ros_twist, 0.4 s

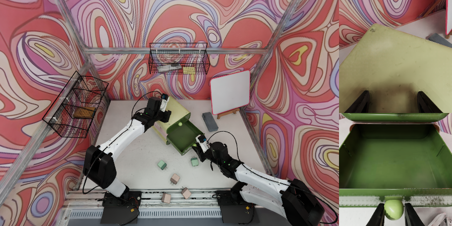R 252 -106 113, 68 57 -46, 64 -77 0, 24. L 414 74 243, 71 -38 -59, -47 -88 -1, 61. Camera -129 53 883, 64 0 -77, -1 -100 0

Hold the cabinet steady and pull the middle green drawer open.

right_twist: {linear: {x: 0.001, y: 0.001, z: 0.000}, angular: {x: 0.00, y: 0.00, z: 0.00}}
right_gripper: {position: 0.012}
left_twist: {linear: {x: 0.000, y: 0.000, z: 0.000}, angular: {x: 0.00, y: 0.00, z: 0.00}}
left_gripper: {position: 0.062}
